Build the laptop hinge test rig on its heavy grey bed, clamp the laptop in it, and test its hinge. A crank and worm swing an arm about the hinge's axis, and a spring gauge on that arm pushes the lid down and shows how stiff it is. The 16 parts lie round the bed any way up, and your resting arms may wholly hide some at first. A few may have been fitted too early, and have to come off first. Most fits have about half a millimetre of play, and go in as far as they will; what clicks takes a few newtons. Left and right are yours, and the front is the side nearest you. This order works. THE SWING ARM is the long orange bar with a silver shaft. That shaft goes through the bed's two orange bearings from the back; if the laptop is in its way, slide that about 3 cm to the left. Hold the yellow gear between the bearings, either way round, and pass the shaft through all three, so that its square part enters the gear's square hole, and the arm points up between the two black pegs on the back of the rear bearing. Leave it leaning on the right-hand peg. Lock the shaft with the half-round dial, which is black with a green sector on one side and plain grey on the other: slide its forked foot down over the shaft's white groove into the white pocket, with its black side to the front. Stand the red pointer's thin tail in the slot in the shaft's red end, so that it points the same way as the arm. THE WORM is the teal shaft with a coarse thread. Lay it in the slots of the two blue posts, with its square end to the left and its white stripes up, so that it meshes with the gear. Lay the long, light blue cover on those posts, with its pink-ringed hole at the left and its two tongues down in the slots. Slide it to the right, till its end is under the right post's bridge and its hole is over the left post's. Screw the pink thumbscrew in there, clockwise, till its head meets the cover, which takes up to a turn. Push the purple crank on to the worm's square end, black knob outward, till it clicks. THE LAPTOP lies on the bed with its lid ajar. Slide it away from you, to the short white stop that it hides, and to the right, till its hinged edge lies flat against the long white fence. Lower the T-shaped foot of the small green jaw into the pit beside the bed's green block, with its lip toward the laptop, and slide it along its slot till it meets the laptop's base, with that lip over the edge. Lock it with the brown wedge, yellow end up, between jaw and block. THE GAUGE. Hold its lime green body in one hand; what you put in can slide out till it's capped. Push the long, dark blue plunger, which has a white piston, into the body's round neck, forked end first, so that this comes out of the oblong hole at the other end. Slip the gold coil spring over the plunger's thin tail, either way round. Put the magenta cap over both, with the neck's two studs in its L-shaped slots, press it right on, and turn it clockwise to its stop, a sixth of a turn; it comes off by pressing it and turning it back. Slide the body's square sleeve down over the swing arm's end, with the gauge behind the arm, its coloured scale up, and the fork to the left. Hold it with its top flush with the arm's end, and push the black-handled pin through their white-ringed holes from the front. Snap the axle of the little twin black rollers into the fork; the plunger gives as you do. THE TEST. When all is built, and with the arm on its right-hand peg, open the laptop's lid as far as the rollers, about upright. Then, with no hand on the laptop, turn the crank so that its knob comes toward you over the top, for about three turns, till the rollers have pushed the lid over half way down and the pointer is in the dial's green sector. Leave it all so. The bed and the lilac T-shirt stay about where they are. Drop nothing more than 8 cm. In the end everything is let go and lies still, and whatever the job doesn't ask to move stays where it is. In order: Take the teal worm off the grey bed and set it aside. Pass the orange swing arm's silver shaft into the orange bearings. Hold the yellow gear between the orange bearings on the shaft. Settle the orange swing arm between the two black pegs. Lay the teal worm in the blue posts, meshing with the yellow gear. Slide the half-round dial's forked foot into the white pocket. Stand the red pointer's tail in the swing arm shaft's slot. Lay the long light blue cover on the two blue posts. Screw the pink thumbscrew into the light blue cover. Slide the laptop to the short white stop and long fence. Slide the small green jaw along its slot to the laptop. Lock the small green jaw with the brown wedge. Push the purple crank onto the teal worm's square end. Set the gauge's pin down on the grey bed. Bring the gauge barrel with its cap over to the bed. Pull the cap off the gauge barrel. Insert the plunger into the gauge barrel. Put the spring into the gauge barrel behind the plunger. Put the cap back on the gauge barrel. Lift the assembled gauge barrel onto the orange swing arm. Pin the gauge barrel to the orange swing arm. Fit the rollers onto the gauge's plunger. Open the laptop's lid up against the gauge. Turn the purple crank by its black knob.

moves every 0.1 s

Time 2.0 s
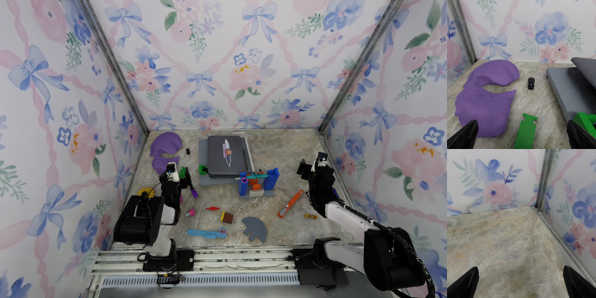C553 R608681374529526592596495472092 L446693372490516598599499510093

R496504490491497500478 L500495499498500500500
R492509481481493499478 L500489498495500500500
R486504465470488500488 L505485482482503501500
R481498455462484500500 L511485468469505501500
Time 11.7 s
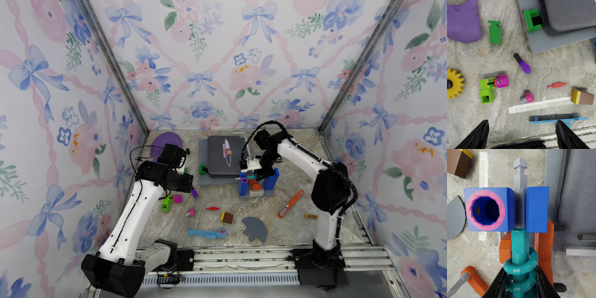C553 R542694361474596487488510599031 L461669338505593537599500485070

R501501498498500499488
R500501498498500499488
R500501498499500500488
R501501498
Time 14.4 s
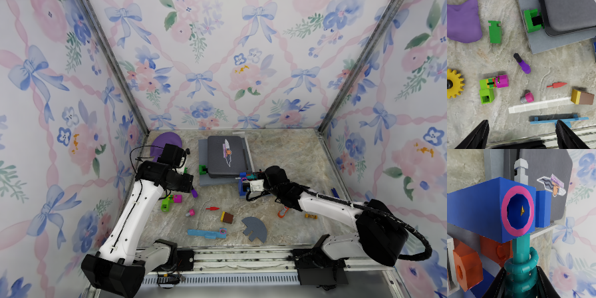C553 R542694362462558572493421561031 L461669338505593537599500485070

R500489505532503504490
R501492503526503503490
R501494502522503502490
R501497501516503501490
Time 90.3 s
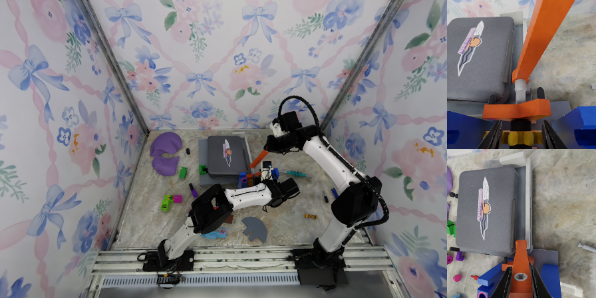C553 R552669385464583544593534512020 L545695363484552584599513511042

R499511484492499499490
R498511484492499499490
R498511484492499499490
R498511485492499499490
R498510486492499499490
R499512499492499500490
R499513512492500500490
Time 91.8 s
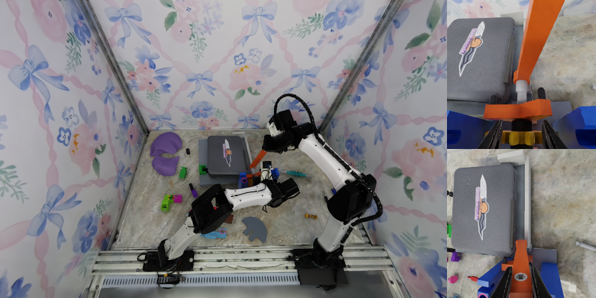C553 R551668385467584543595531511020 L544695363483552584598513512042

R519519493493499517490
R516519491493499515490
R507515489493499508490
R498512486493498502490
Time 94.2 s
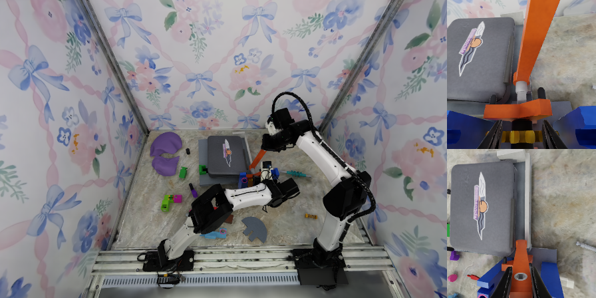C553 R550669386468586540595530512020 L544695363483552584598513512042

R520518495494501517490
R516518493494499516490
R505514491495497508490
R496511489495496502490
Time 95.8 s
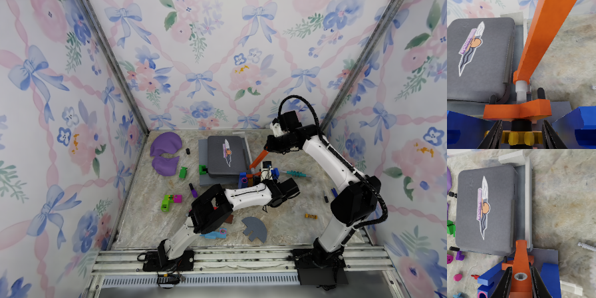C553 R552669385465584542594533511020 L544695363483552584598513512042

R487513509492498494490
R480510502495498489490
R481507496497498489490
R485508494498499491490
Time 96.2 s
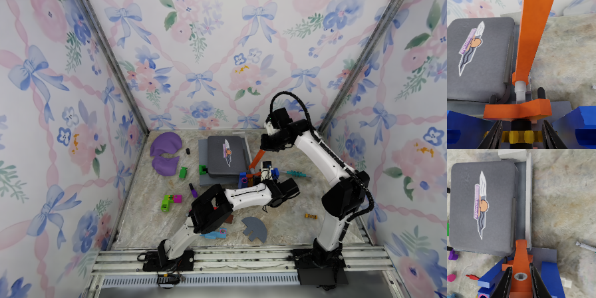C553 R547668386472587540596524513020 L544695363483552584598513512042

R499513495496501499490
R509515496494501506490
R517518495493501512490
R521520495492501517490
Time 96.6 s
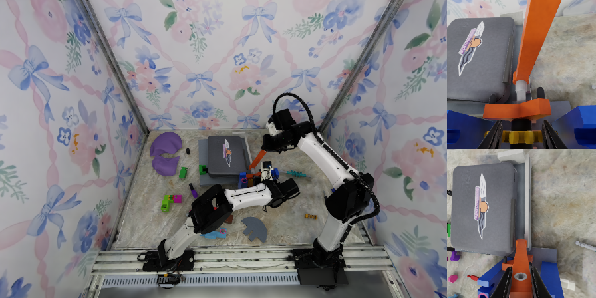C553 R551669385468585541595530511020 L544695363483552584599513511042

R519521493493500517490
R515521491493499515490
R504517489493497508490
R496515487493497502490
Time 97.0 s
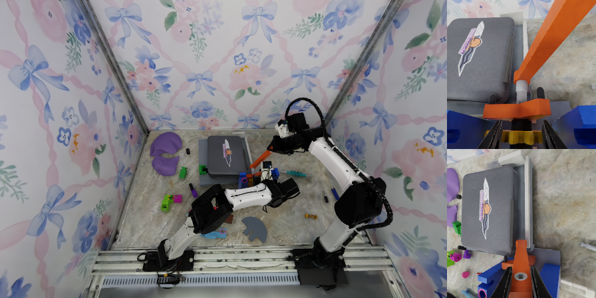C553 R556670385457580542590543510020 L545695363483552584599513511042

R487511484493497494490
R480509482494497488490
R482509482493497489490
R488511483492497492490
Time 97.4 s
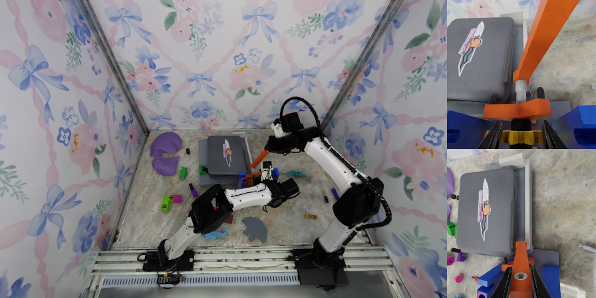C553 R553669385464582545593535512020 L545695363483552584599513511042

R493514483490497497490
R495515484490497498490
R495515484489497498490
R495515484490497498490
R495515484490497498490
R495515484489497498490
R494516501489497498490
R494516518488497498490
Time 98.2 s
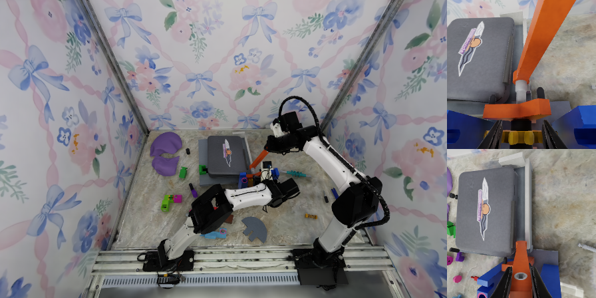C553 R552669385465583542594533511020 L544695363483552584598513511042

R486514513490497493490
R479511504494497489490
R481507497498498490490
R485508495498499491490
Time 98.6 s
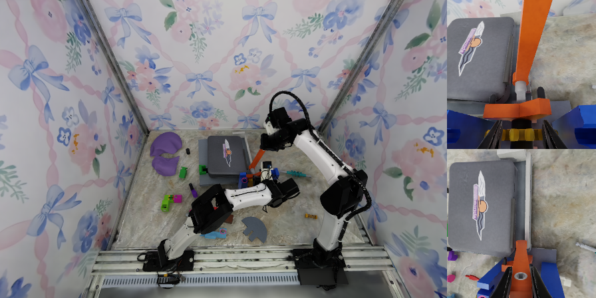C553 R547669386473588539596524513020 L544695363483552584598513511042

R498512496496500500490
R508515497494501506490
R517518496493502512490
R522520495492502517490
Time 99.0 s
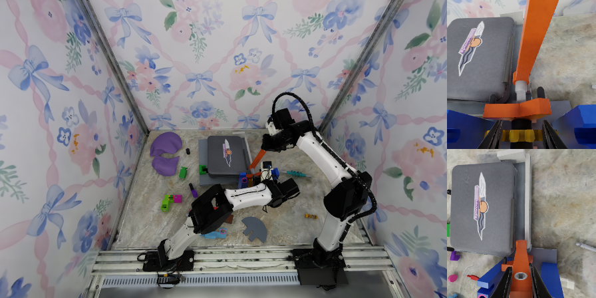C553 R550669386468586540595530512020 L544695363483552584598513511042

R520520494493501517490
R516520493493499515490
R504517490493497508490
R495514488494496502490
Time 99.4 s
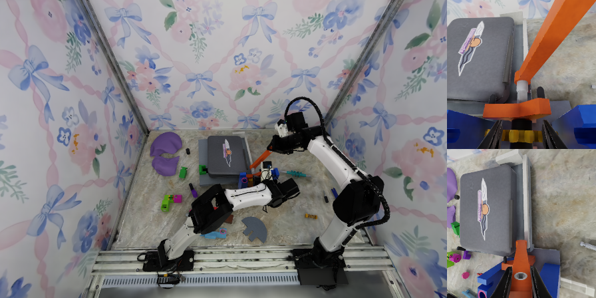C553 R556671386458581541590542508020 L545695363483552584598513511042

R486511485494496494490
R479508483495496489490
R481509484494496490490
R488513486492497493490
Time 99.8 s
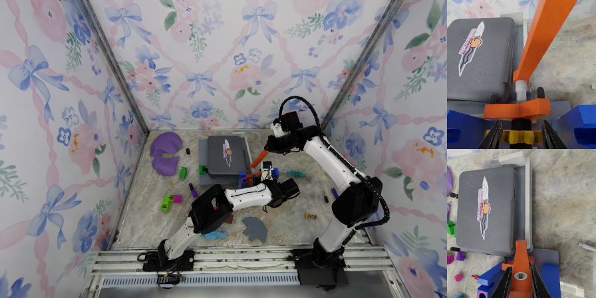C553 R552669385464583543593534512020 L544695363483552584598513511042

R493516487490498498490
R494516488490498498490
R494516488490497499490
R495516488490498499490
R495516488490498499490
R495516488490498499490
R495517501490498499490
R495518515490498499490
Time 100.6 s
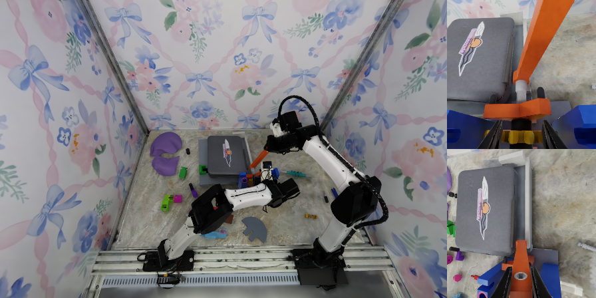C553 R552669385465584542594533511020 L544695363483552584598513511042

R486516510491498494490
R479512502494497489490
R481510496497498489490
R485510494497499491490
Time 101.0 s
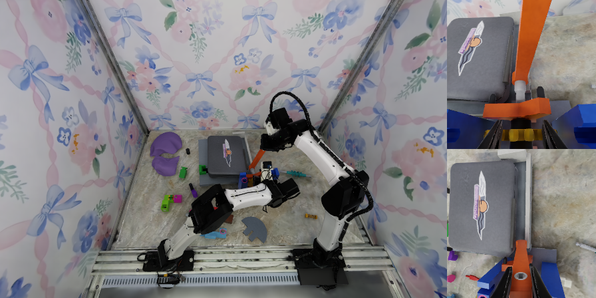C553 R547669386472587540596524513020 L545695363483552584598513511042

R498514495495500500490
R508517496493501506490
R517521495492502512490
R521522494492502517490
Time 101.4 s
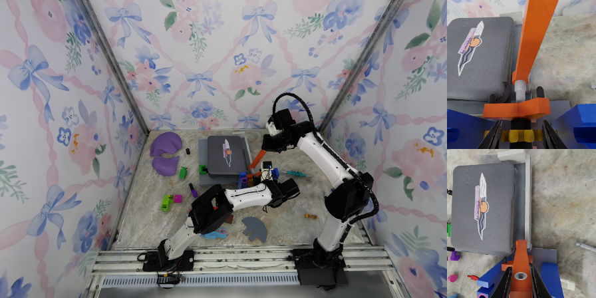C553 R550669386468585541595530512020 L545695363484552584599513511042

R519523493492501517490
R515523492492499515490
R504520489492497508490
R495517487493496502490
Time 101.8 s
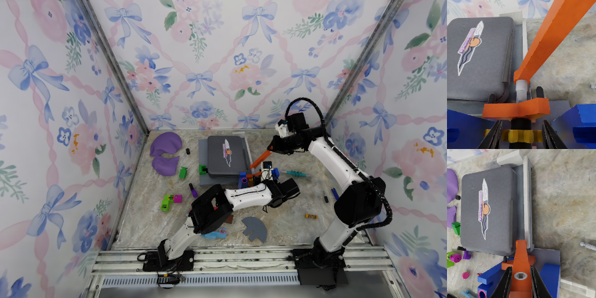C553 R556670385458580542590543509020 L545695363484552584599513511042

R485513484493496494490
R479511482493496488490
R481512483493496489490
R487515484491497493490
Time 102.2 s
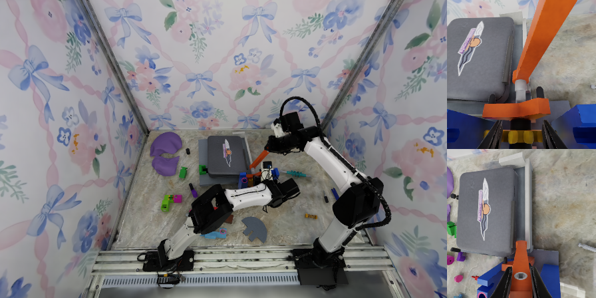C553 R552669385464582544593535512020 L545695363484552584599513511042

R493517485490497497490
R494518485489497498490
R494518485489497498490
R494518485489497498490
R494518485489497498490
R494518485489497498490
R493519501489497498490
R493519518488497498490
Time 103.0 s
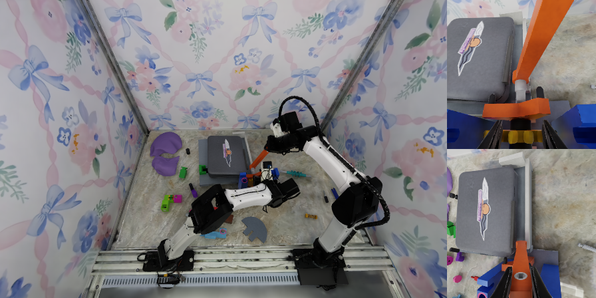C553 R552669385465583543594534511020 L545695363484552584599513511042

R485517513489497493490
R479513503493497489490
R481510496497498489490
R484511494497498491490
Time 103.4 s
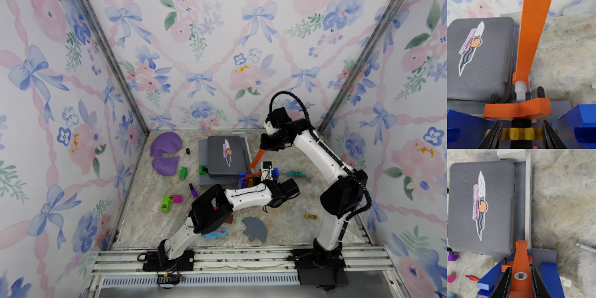C553 R547669386473588539596524513020 L544695363483552584598513511042

R498515496495500500490
R508517497493501506490
R516521495492502512490
R521522494492501517490
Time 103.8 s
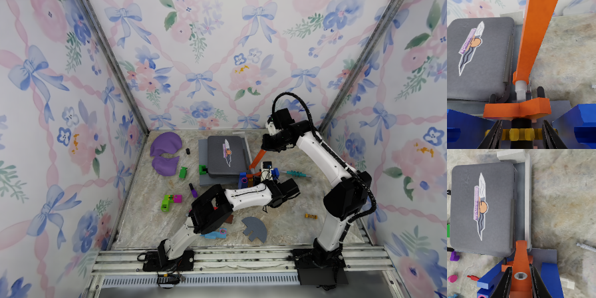C553 R550669386468586540595530512020 L545695363483552584598513511042

R519523493492500517490
R515523492492499515490
R504520489492497508490
R495517486493496502490
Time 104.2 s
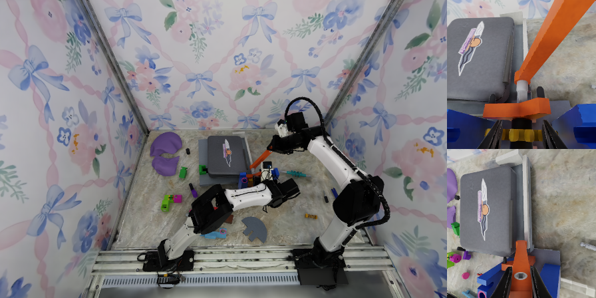C553 R556671386458581541590543508020 L545695363483552584598513511042

R485513484493495494490
R478510482494495488490
R480511483493496489490
R487515485491497493490
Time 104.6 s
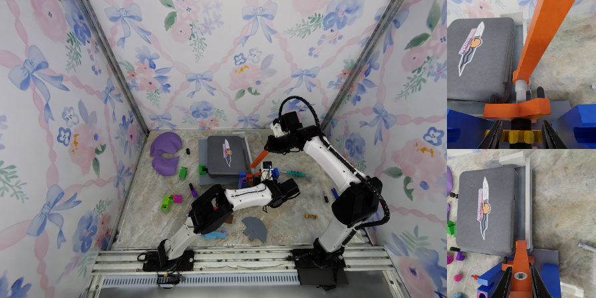C553 R552669385464583544593534512020 L545695363483552584598513511042

R493519487489498498490
R494519488489497499490
R494519488489497499490
R494519488489497499490
R494519487489497499490
R494519487489497499490
R495520502489498499490
R495521516489498500490
